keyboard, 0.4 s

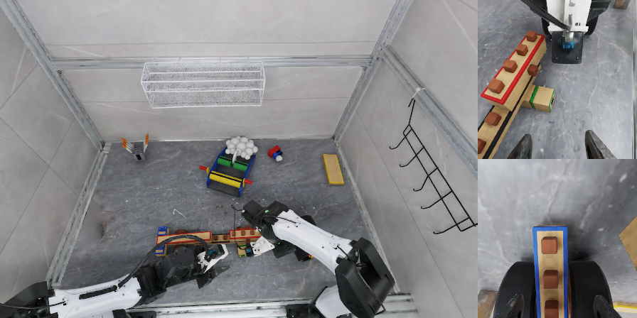R 169 826 284, 37 92 13, -32 0 95, 57. L -34 810 218, 79 50 36, 41 1 -91, 44. Camera 912, 2 79 61, 100 -2 0

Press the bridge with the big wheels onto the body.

R> d5 f9 s4 l1 x1
